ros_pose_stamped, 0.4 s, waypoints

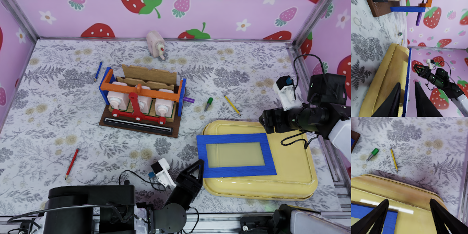R 305 -330 115, 49 10 -87, 19 -98 -1, 80. L 166 -91 80, 83 -54 -9, 9 -3 100, 27. Camera 0 -3 696, 47 -3 -88, -2 -100 3
right_pose: {position: {x: 0.3054, y: -0.3296, z: 0.1155}, orientation: {x: -0.961, y: -0.093, z: -0.258, w: 0.028}}
right_gripper: {position: 0.0796}
left_pose: {position: {x: 0.1656, y: -0.0905, z: 0.0795}, orientation: {x: 0.644, y: 0.360, z: 0.314, w: 0.598}}
left_gripper: {position: 0.0265}

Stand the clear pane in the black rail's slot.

right_pose: {position: {x: 0.3601, y: -0.2890, z: 0.0991}, orientation: {x: -0.940, y: -0.178, z: -0.285, w: 0.054}}
right_gripper: {position: 0.0541}
left_pose: {position: {x: 0.1760, y: -0.0967, z: 0.0767}, orientation: {x: 0.651, y: 0.355, z: 0.318, w: 0.591}}
left_gripper: {position: 0.0259}
